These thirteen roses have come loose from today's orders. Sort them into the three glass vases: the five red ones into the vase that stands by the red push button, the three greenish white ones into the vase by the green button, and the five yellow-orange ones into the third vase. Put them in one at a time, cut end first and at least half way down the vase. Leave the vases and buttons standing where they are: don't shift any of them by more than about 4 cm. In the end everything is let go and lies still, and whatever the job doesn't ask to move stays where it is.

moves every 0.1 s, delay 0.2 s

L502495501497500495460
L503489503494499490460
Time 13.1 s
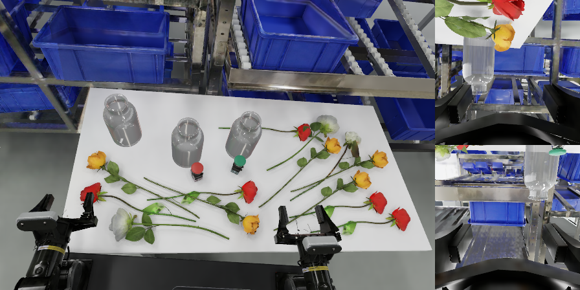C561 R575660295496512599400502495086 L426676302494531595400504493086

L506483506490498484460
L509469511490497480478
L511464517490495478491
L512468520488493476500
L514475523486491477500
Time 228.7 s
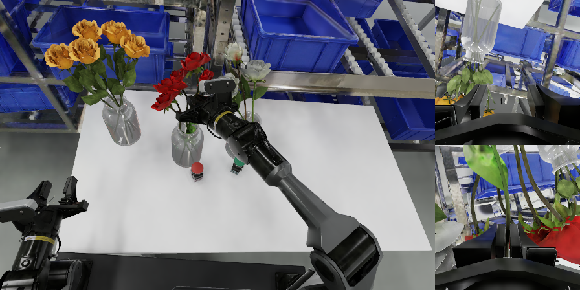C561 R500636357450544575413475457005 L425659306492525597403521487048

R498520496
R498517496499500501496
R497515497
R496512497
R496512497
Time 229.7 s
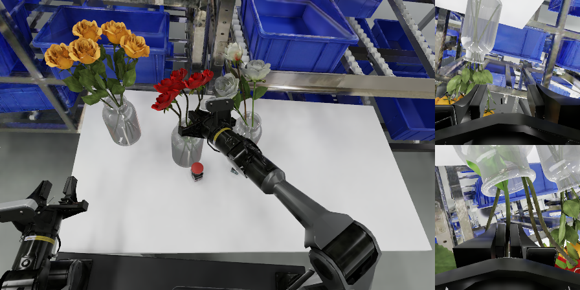C561 R502649355450544574413473458005 L425659306492525597403521487048

R496508497499500500540
R496506497499500500540
R497505498499500500532
R497505497499500500512
R497506497
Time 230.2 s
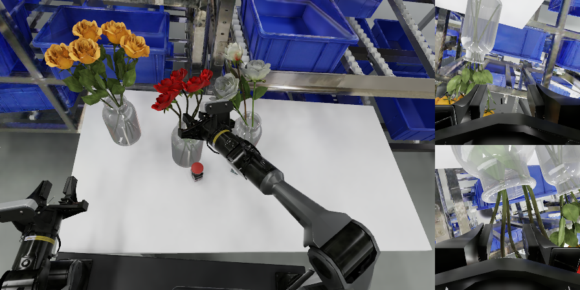C561 R501651355449544574414472457041 L425659306492525597403521487048

R497505498
R498504499
R499503499
hold
hold
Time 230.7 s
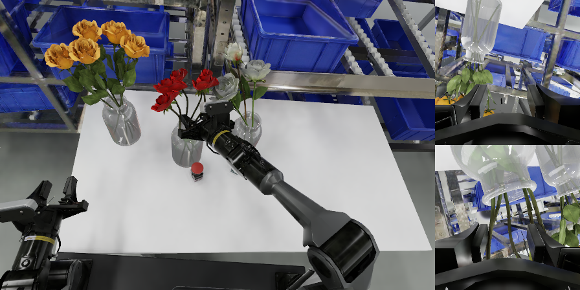C561 R501652355449545574414472458047 L425659306492525597403521487048

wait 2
R507494490
R514487480
R525473465
R533461456
R538460452502501503500
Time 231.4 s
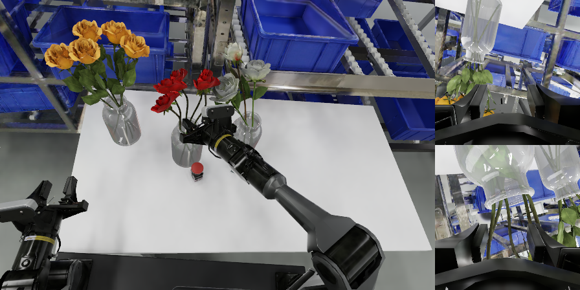C561 R503651350449546573414472458047 L425659306492525597403521487048

R540465451503501506500
R537475455503501507500
R534482460503502507500
R528489469502502506500
R524493475502502506500
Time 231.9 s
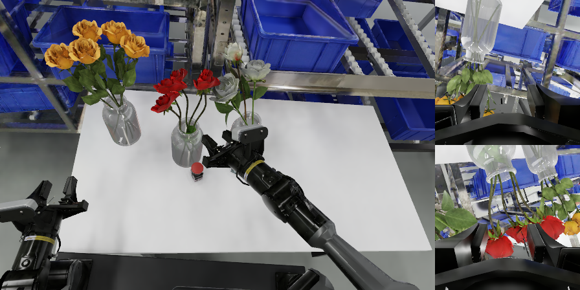C561 R517635329446537576416469456047 L425659306492525597403521487048

R515499487500502503500
R507502496
R502504503
R501505504
R501506504
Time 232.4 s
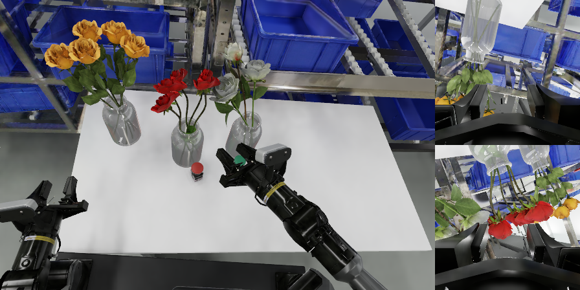C561 R523631320445531577418465455047 L425659306492525597403521487048

R501506504
R500506504
R500505504
R500504503
R500503503
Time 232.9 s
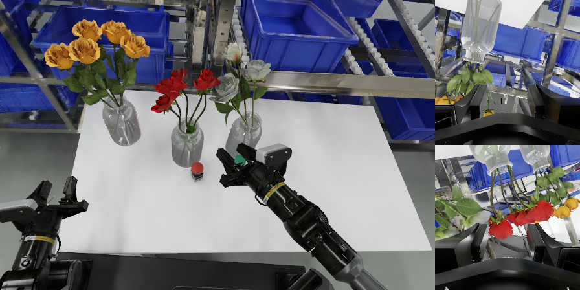C561 R524632320445531578418465456047 L425659306492525597403521487048

hold
hold
hold
hold
hold
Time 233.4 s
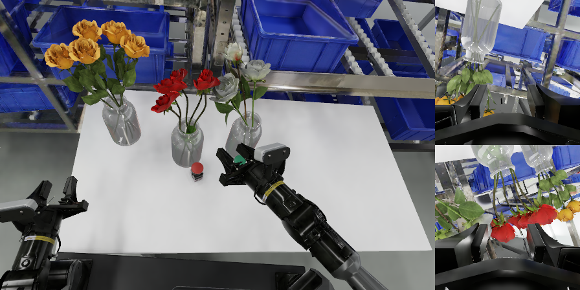C561 R524633321446533577417465457047 L425659306492525597403521487048

hold
hold
hold
hold
hold
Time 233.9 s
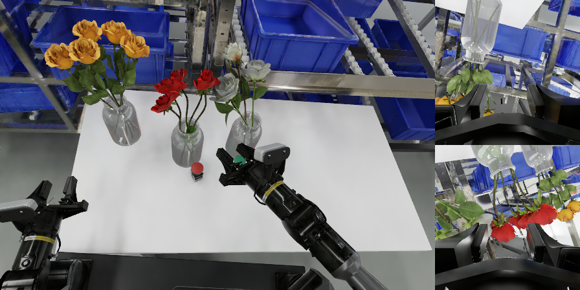C561 R524633321446533577417465457047 L425659306492525597403521487048

hold
hold
hold
hold
hold
